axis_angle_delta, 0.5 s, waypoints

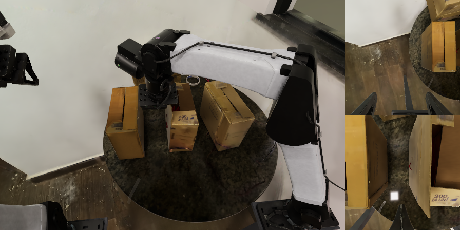R 312 46 266, 35 3 -94, 3 -100 -3, 0. L 275 359 417, 44 1 -90, 0 -100 -1, 69. Camera -76 36 678, 64 -6 -76, -9 -100 0

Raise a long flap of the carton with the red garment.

right position: 0.0 -0.8 0.3; rotation: -0.68 -0.13 -0.72 2.2
left position: 0.0 0.1 0.0; rotation: 0.72 0.41 0.56 0.1; gripper: 7.0
